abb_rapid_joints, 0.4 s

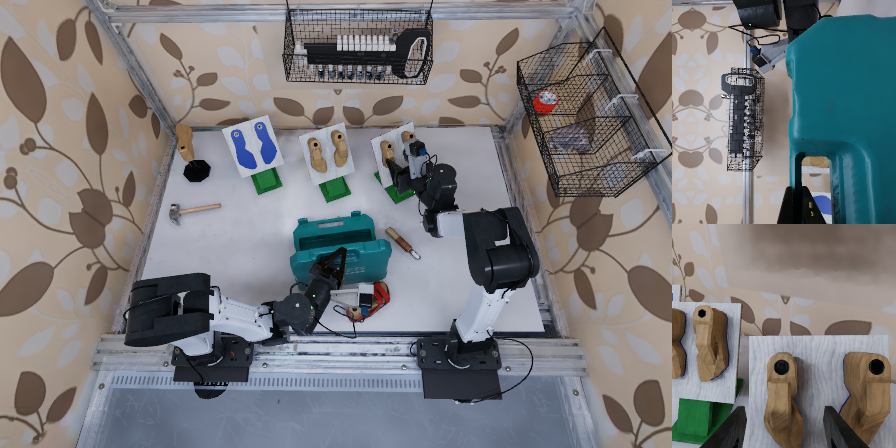R joints 9 107 47 52 -20 -3, 488 -170 174, 87 48 -12, 49 -87 0, 52. L joints -81 91 24 71 -53 93, 191 -19 210, 89 -46 3, 2 -1 -100, 7. Camera -122 -27 947, 47 3 -88, 1 -100 -2
T_ROB_R: MoveAbsJ [9.0,107.0,47.4,52.1,-19.8,-3.1], vmax, fine, tool0;
T_ROB_R: g_MoveTo 51.8;
T_ROB_L: MoveAbsJ [-81.1,91.1,24.2,70.5,-53.1,93.4], vmax, fine, tool0;
T_ROB_L: g_MoveTo 6.6;

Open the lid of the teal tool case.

T_ROB_R: g_MoveTo 52.8;
T_ROB_L: MoveAbsJ [-82.2,91.9,23.9,70.7,-54.2,93.0], vmax, fine, tool0;
T_ROB_L: g_MoveTo 23.6;
